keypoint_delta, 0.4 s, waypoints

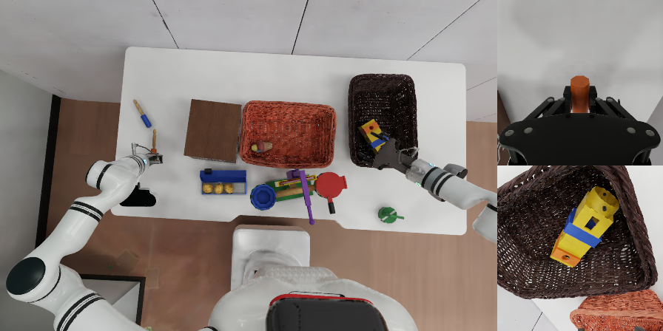R 336 781 117, -46 72 53, -46 31 -83, 58. L -314 895 101, -6 97 25, -100 -7 2, 17. Camera 955, -1 100 8, 100 1 0

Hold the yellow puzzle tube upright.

R507511532585543475539526494 L500500500517501500482499500
